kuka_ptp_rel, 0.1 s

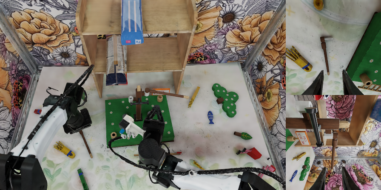R joints 60 95 54 39 70 -89, 337 -45 265, 98 -19 1, 0 1 100, 30. L joints -8 102 82 -62 1 -31, 353 249 104, 13 -3 -99, 38 -92 8, 34. Camera -8 14 926, 53 -2 -85, -2 -100 1

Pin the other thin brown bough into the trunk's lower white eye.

L: PTP_REL {A1 0.38, A2 0.77, A3 0.14, A4 0.00, A5 -0.03, A6 -0.55}
L: GRIP(34.1)
